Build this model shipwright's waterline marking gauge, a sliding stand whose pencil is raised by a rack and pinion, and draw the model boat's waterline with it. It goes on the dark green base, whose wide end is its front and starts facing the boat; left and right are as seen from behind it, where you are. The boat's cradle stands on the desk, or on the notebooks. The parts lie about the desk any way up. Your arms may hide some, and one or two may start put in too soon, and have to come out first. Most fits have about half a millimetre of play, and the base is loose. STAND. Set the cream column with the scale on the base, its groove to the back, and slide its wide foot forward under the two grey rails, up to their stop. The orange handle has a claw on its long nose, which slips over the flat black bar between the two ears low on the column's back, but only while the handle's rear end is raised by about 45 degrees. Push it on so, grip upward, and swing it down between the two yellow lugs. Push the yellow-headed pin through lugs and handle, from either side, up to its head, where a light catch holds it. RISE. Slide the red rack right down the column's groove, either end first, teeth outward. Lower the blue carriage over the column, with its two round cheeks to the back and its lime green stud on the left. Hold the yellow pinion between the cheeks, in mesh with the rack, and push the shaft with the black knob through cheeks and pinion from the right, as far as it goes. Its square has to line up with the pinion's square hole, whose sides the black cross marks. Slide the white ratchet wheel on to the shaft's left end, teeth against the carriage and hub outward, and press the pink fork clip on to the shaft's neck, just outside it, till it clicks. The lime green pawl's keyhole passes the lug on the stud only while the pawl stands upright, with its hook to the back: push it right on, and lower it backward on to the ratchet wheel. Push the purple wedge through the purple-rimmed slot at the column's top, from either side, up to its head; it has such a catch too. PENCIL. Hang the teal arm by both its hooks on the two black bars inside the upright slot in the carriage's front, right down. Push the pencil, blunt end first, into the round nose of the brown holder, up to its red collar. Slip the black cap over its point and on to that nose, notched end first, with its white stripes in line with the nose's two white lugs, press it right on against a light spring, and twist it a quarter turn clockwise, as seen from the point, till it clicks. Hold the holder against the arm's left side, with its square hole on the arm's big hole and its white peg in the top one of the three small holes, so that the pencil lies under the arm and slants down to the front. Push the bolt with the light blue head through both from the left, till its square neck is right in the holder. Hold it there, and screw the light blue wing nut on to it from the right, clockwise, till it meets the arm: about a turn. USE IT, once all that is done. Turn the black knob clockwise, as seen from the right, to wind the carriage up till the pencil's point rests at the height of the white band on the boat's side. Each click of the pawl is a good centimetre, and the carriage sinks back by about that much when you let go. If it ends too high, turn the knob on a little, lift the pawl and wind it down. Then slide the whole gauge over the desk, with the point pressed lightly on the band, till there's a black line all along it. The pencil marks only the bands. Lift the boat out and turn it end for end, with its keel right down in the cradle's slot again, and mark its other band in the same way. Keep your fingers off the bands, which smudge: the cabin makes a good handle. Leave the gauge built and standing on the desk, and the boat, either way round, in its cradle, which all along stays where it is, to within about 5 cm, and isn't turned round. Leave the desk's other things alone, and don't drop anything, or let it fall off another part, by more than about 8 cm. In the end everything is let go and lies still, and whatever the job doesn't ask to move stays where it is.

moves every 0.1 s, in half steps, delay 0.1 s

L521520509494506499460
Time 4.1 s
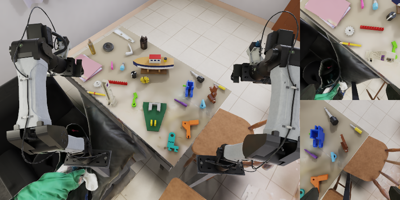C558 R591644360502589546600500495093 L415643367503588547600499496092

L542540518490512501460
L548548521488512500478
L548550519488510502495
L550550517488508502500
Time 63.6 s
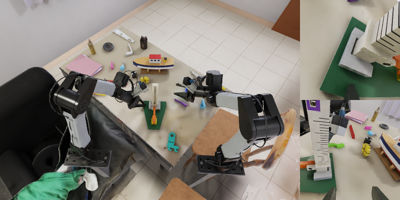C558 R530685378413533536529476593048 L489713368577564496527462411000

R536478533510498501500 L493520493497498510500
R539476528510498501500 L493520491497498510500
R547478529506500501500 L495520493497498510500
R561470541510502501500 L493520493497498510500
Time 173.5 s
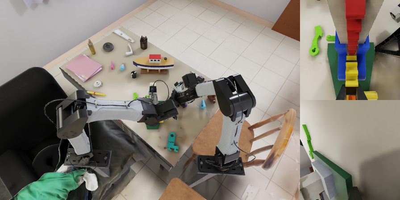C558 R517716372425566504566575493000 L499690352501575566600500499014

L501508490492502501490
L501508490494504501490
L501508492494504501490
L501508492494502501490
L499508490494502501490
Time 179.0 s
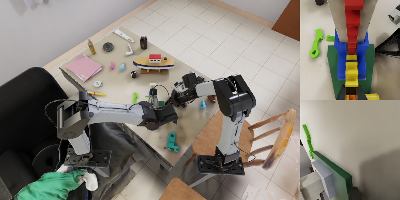C558 R517716372425566504566575493000 L499691351501568573600501498014

L502520484
L502518484
L502518482
L502518482
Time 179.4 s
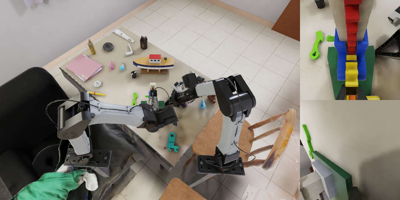C558 R517716372425566504566575493000 L499692351500567575600502498014

L502518482
L502518482
L502518482
L502518482
L502518482
L502518482
L502518482
L502516486
L502516486494502499490
L502516484494504499490
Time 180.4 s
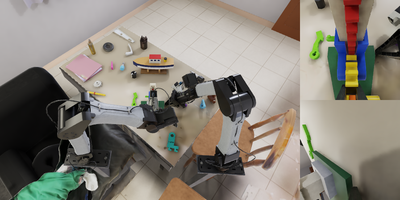C558 R517716372425566504566575493000 L499692351500566575600502498014

L502516484494504499490
L502516484494504499490
L502516484494504499490
L502516484492504499490
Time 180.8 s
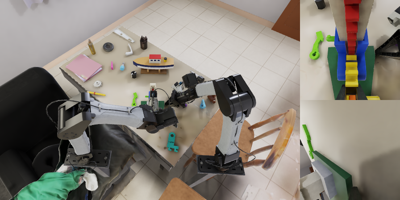C558 R517716372425566504566575493000 L499692351500565576600502498014

L502516484492504501490
L502516484492504499490
L502516486492504499490
L502502488496504501490
L499486492500504502490
L502484488
L504482484
L504480482
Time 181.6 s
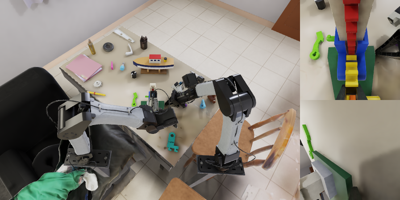C558 R517716372425566504566575493000 L499693350500567575600503497014

L506476483
L505470491509500495490
L505468493509500495490
L506468497509500495490
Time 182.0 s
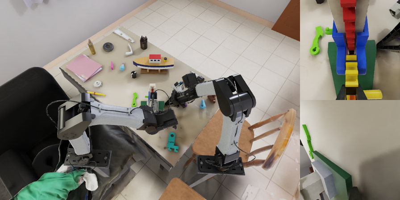C558 R517716372425566504566575493000 L499694349500569573600504497014

L506468499509500495490
L506468499511500495490
L506466499511500495490
L506468501511500495490
L506468503509500495490
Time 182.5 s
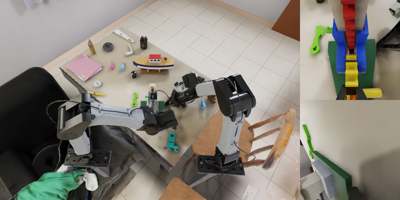C558 R517716372425566504566575493000 L499693348500568573600504496014

L505470505509498493490
L507472507509498493490
L505474507507498493490
L503484505
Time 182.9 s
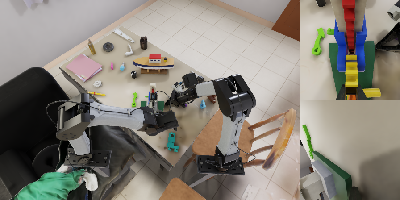C558 R517716372425566504566575493000 L499690348500565576600504497014

L504496501
L502506498
L502508498
L502508498
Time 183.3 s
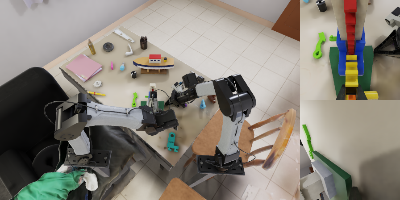C558 R517716372425566504566575493000 L499689348501564576600502497014

L502508498
L503508496
L503508496
L502506498
L500506500
L500504500
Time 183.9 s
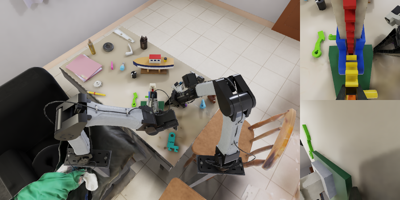C558 R517716372425566504566575493000 L499689348501565576600502497014

hold
L500510500490500503490
L498514502479500505490
L499516506477500505490
L499520508479500505490
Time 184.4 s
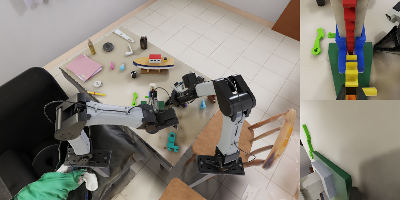C558 R517716372425566504566575493000 L499689348501571571600501498014

L499524506485502506490
L499522506489504507490
L499516506493504507490
L499510504497502506490
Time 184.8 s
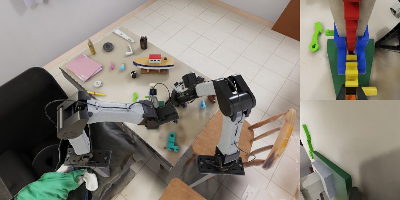C558 R517716372425566504566575493000 L499692349500575566600501498014

L499508504499502506490
L499506504
L499506504
L497504504
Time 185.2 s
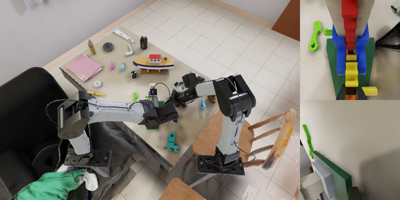C558 R517716372425566504566575493000 L500692349500575566600502498014

L497502504
hold
hold
hold
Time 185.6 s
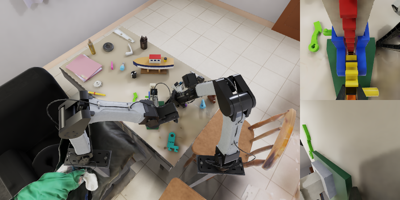C558 R517716372425566504566575493000 L499693349499576566600503497014

hold
L500502502502500500490
L502504502506500499490
L501506504508500499490
L499506506510500497490
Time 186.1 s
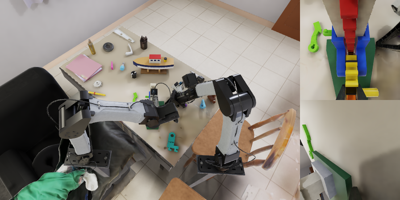C558 R517716372425566504566575493000 L500693350500575566600503497014

L497506506512498498490
L495508503512498500490
L494510503516498500490
L494512503518500500490
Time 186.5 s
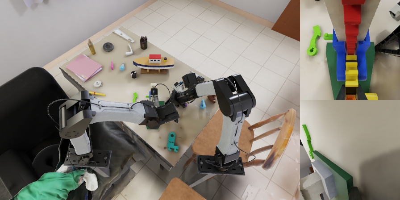C558 R517716372425566504566575493000 L500693352500572570600501499013

L492508499516500500490
L493506495512500502490
L493504495508500503490
L493504495506500503490
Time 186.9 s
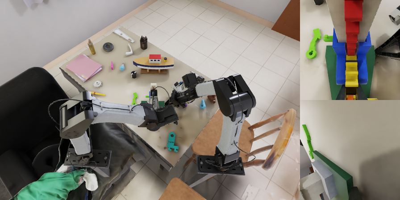C558 R517716372425566504566575493000 L500693352500568573600501499014

L495504495
L495504495
L495504495
L495504495
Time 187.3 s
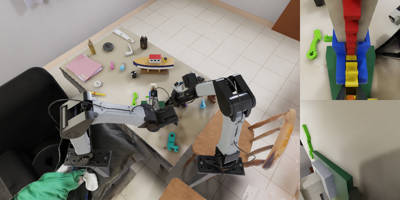C558 R517716372425566504566575493000 L500694352500567574600502498014

L496502497
L496502499
hold
hold
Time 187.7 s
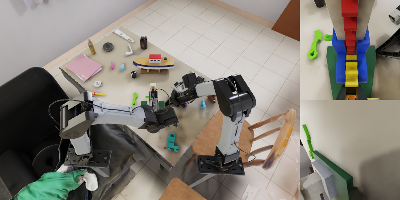C558 R517716372425566504566575493000 L500694352500566575600502498014

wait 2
R503474505502500498500
R507446511504500499500
R517432535517498494540
R521418564533494494540
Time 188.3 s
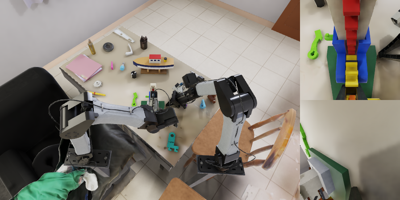C558 R519715369428570499569571489017 L500694352500566575600502499014

R536422588544492490540
R549432596546490486530
R535432586546486490519
R537434582546484490505
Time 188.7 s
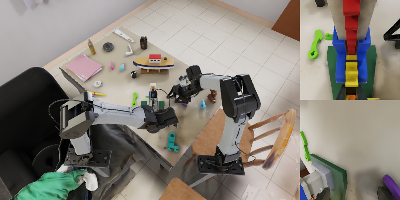C558 R527710380438578508578563499068 L500694352500566575600502499014

R542434578544482488500
R536436576540484491500
R542436576540482489500
R549440571538480485500
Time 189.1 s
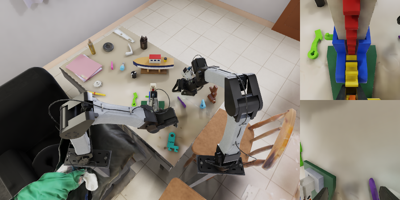C558 R536705387446583515584553512068 L500694352500566575600502499014

R543446567534480487500
R550454565534480485500
R556460564533478482500
R549464557528480486500
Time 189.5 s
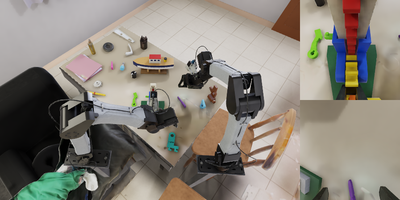C558 R546702394456587520589540523068 L500694351500567575600502498014

R554466560528478484500
R561468559529476480500
R553470556527478483500
R559470553525476481500
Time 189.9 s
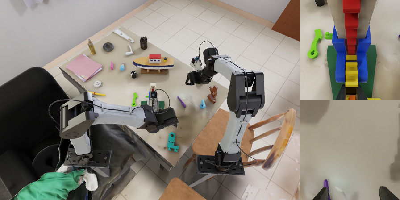C558 R557702399466591524591525533068 L500694351500567575600502498014

R563470553523476479500
R558470550523476481500
R554474548523478483500
R545476543520480487500
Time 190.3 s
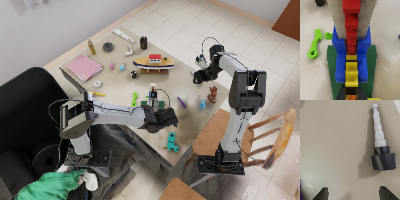C558 R568703403477594525590511542068 L500694351500567575600502498014

R537478539517482490500
R529476538515484492500
R515480538515486496500
R505484537514490500500
